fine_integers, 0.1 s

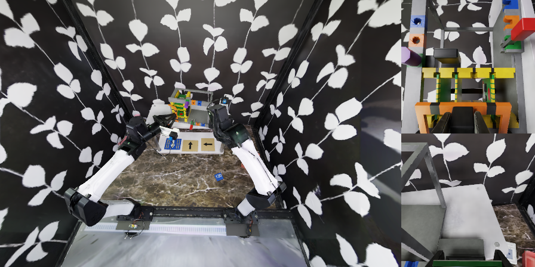R 369 -156 447, 91 -11 -41, -14 -99 -3, 49. L 375 87 428, 74 -67 1, 0 -1 -100, 22. Camera -125 -57 908, 64 0 -77, 2 -100 2
36897,-15608,44694,25864,-2036,16813,4894,37520,8737,42824,-7695,17220,-17419,2213

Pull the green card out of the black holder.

36803,-15488,43678,25766,-2075,16247,656,37141,11350,43024,-7193,17605,-17689,2028
